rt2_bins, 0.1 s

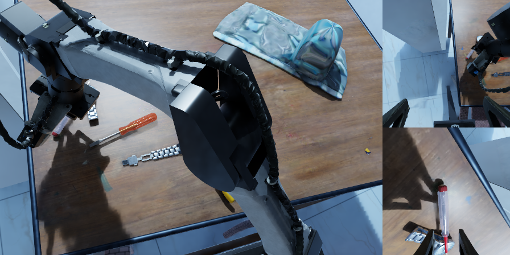R 391 121 48, 16 22 -96, 59 76 27, 32. L 273 268 310, 47 -1 -88, -1 -100 0, 93. Camera 65 21 568, 40 -25 -88, -26 -95 15

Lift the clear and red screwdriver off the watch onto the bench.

0 128 128 125 128 128 128 170 128 128 128 128 128 128 0
